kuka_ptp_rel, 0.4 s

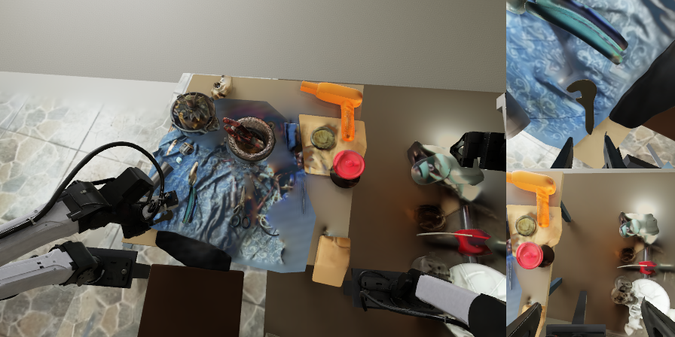R joints -14 78 98 -85 -6 -12, 274 -451 303, 44 -1 -90, -1 -100 0, 92. L joints -42 65 36 -50 4 21, 137 261 55, 9 -17 -98, -90 -44 0, 27. Camera -4 -24 858, 35 3 -94, 8 -100 0

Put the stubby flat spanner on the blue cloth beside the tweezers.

L: PTP_REL {A1 -1.33, A2 2.82, A3 -1.80, A4 2.91, A5 -0.24, A6 -0.45}
L: GRIP(26.5)
